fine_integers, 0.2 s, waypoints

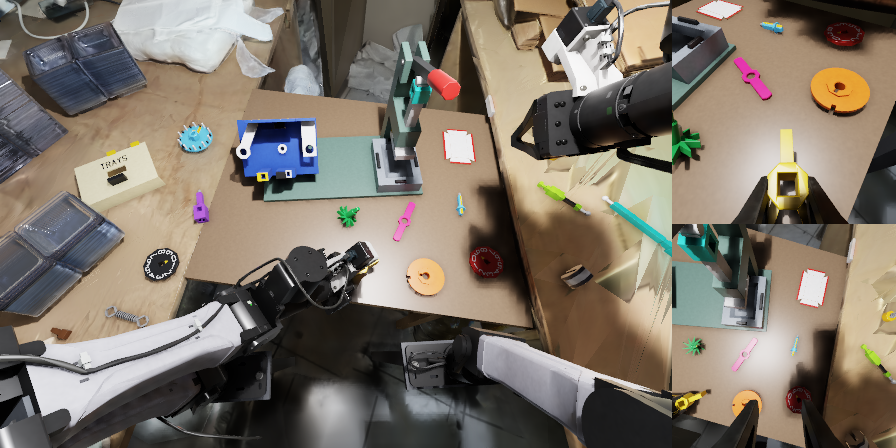R 279 -271 302, 50 2 -87, 9 -100 2, 33. L 174 -46 58, 38 -75 -55, -90 -43 -4, 26. Camera 32 10 599, 41 -4 -91, -6 -100 1
27908,-27112,30192,-30316,-1445,-8076,3284,17437,-4647,5844,20207,-13047,11231,2620

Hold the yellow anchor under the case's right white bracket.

28192,-24058,30096,-29119,-4997,-9304,3265,17631,-4865,7711,17859,-15890,10991,0
